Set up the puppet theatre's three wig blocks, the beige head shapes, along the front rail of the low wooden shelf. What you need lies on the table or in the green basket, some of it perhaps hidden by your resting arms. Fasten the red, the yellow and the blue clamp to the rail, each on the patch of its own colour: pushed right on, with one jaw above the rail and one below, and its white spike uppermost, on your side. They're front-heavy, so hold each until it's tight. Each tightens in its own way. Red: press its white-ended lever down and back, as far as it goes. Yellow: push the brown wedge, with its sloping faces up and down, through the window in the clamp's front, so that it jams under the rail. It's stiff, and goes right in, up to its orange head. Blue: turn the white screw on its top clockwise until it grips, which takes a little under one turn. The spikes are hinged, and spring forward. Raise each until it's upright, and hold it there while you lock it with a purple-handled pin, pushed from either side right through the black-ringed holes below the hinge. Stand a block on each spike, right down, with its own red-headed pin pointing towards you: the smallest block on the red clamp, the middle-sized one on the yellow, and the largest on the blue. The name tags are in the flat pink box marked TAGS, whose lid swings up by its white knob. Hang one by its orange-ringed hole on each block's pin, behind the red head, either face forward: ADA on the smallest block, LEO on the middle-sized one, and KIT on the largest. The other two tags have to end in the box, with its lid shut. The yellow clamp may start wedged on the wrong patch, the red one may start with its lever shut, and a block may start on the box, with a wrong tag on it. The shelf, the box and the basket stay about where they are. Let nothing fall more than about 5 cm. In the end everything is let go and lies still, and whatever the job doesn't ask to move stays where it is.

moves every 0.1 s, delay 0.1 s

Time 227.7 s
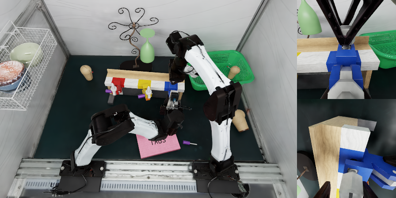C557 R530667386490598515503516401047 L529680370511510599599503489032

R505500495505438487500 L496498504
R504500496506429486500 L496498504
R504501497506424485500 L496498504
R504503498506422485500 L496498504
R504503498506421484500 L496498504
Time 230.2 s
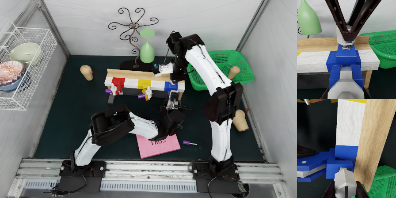C557 R531666383493599515499485599029 L529680370511510599599503489032

R500503502498523504506 L496498504
R499503502496545507500 L496498504
R499503502495563510500 L496498504
R498502501494573512500 L496498504
R498502502494578513500 L496498504
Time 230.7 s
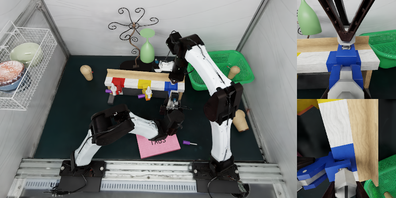C557 R531666383494599515535488593029 L529680370511510599599504489032

R498502502494581513500 L496498504
R498502502494582513500 L496498504
R498502503494583513500 L496499504
R498502503494583514500 L496499504
R498502503493584514500 L496499504
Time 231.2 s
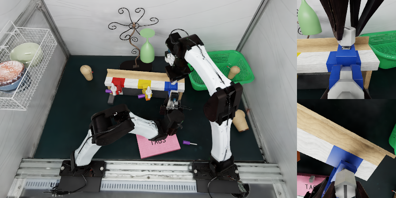C557 R530666383494599514596502528028 L529679370511509599599503489032

R499502503493584514500 L496499504
R500502503493585514500 L496499504
R500502503493586515500 L496500504
R501502503493587515500 L496500504
R501502503493587515500 L496500504
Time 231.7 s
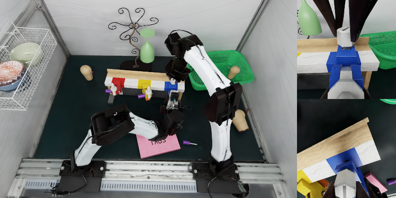C557 R530666383494599514578513439029 L529679370511509599599503489032

R501502503492587515500 L496500504
R501502502494564511500 L496500504
R501502502496542508500 L496501504
R502502501497524505500 L496501504
R502502501497515503500 L496501504
